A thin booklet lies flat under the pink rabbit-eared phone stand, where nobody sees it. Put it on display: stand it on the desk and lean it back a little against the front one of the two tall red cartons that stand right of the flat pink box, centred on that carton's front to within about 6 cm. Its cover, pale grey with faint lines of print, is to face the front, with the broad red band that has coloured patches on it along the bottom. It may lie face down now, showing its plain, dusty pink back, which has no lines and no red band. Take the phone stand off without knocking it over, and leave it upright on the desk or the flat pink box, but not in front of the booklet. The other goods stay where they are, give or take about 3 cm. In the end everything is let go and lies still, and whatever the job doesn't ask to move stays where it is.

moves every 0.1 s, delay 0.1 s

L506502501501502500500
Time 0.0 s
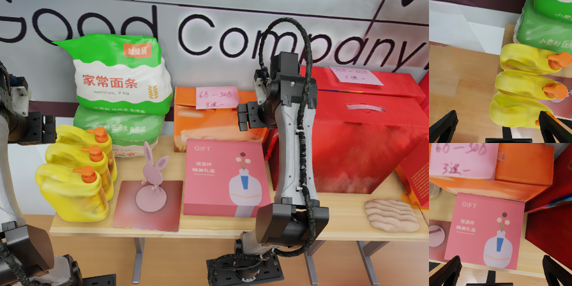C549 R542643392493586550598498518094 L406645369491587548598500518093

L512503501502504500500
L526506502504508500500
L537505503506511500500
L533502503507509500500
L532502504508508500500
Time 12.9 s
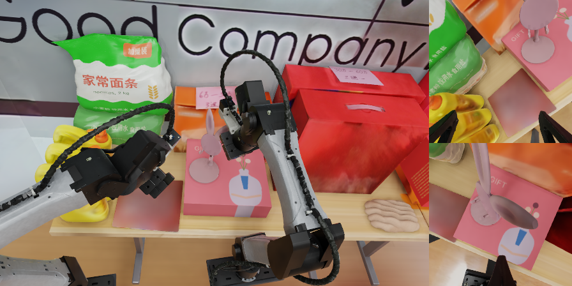C549 R525657379484590541590495544000 L475656364515567573576540448092

R473523487502490497500 L475519473504498519494
R481517491502493498500 L476513480503497515500
R480516497503494499500 L483513483504496514488
R476517501504493499500 L490515483505495515489
R469525500504489498500 L496521480506496517494
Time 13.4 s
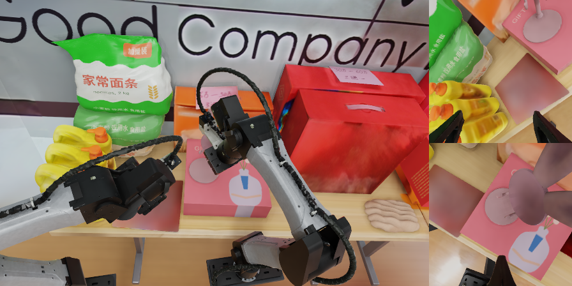C549 R516666374482591537581492558000 L472663356505565576566555449077

R477518501503492499500 L493517486504495515500
R476517508504493500500 L494517488506494514494
R472518513504492500500 L499517488508494513494
R466525513504489499500 L506523485509496515492
R473520511503490499500 L501518489508496512494
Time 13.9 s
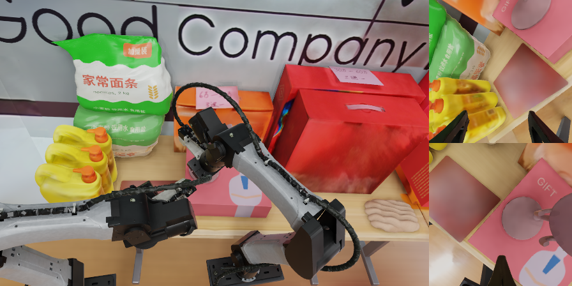C549 R505676374479591535572490569000 L478673348494561579555568452068

R473518514505489500500 L497515491510495511488
R471517518505488500500 L497515491512496511490
R465523519505486500500 L500521489513497514495
R471519515504488500500 L497516492510497513500
R471518516504487501500 L493513494511498512494
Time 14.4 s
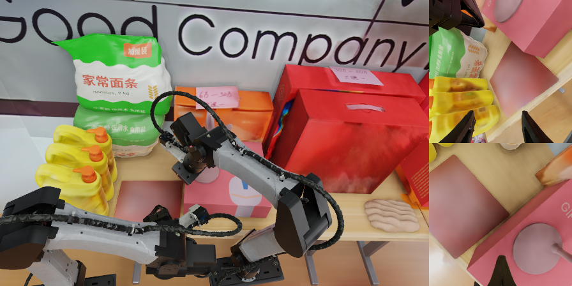C549 R495686379478592533561487578000 L484686342485552584546579459054

R470518518504486501500 L491512494512499512494
R465523520504484500500 L491517492514500515500
R470519515503486501500 L491512494511500514500
R469516516504485502500 L488509496512500513500
R467515519504485502500 L485507497512501513500
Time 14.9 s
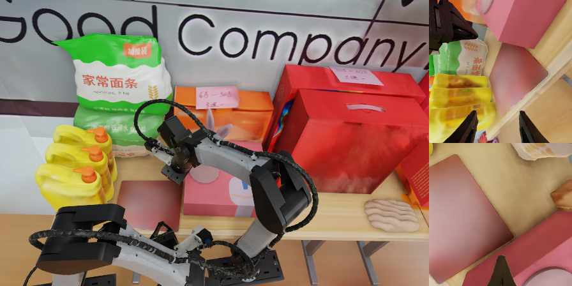C549 R486697385476592531549484586000 L485697338479540589536588469049

R463520521504483502500 L484512495513502517500
R467514518503485502500 L485507496511502515500
R467513517504485503500 L484508496511502515500
R465514518504485503500 L481509495512503517500
R466517517504486503500 L480511494512504519500
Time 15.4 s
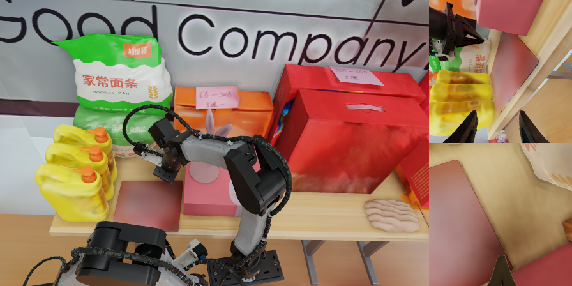C549 R478706391474592528534482592000 L481706336477527594526594479049

R472517512503488502500 L481510492512504518500
R479511508503491503500 L486505492510503514500
R481505507503493503500 L489502493509503513500
R483503506502494503500 L490499494508502512500
R485503504501495503500 L491496495507501512500
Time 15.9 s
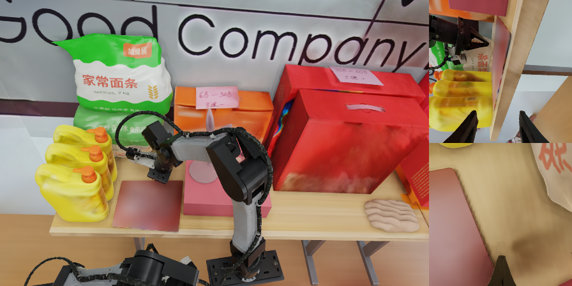C549 R472714395472592527524480595000 L476717332480513597513599489049

R488501503501496503500 L493492496506500511500
R489500502500496503500 L494490496505499511500
R491501501500497502500 L494490496504499511500
R492502500500497502500 L494491495504499511500
R492502500 L493492495504498512500
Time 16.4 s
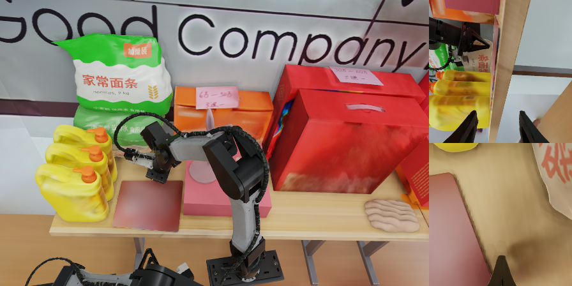C549 R470716396471592527522479595000 L475720331484509598510599493049

R493502500 L493493495504498512500
R494503499 L493490497504497511500
R495503498 L494487498504497510500
R495503498 L494486499503497510500
R495503497 L495485499503497510500
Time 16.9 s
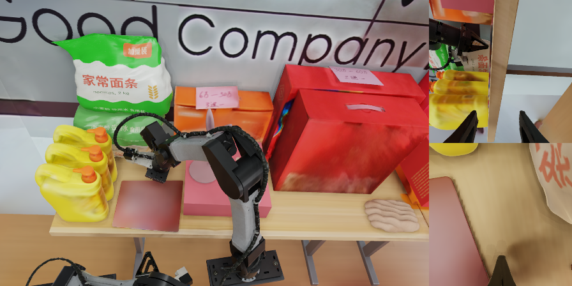C549 R469716397470591528522478595000 L474722329485508599509599494049

R496503497 L494485499503497511500
R496502497 L495485500503497511500
R497500499 L495485500503498511500
R498500499 L496487500503498509500
L497489500503499508500
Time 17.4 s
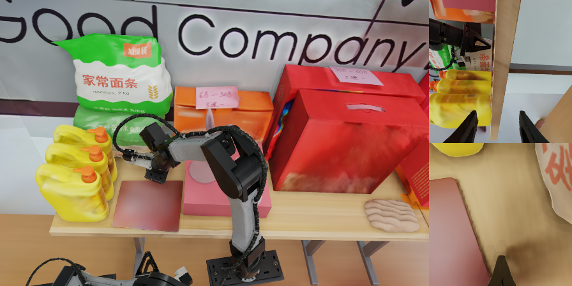C549 R469716396469591526521479596000 L474721329483506598506600495049

L498491500502500506500
L499494500501500504500
L500496500
hold
hold
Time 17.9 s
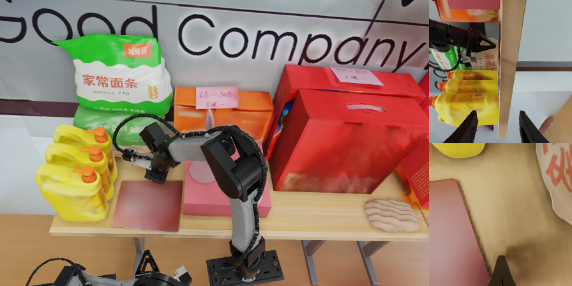C549 R468716396468591526520479596000 L473718329482503598500600497049

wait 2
R500503501
R500506500
R500508500
R501509500
R501511499
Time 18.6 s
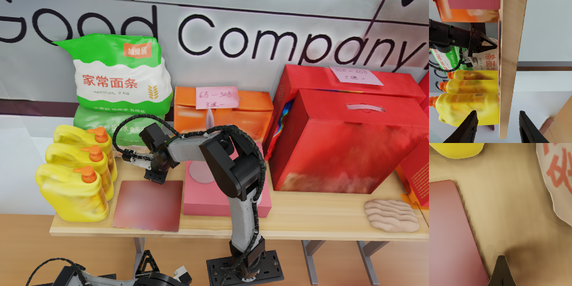C549 R468717396468591527520479596000 L473718329482503598500600497049

R503512498
R504513497
R504515496
R500500500500500500500
R500500500500500500500
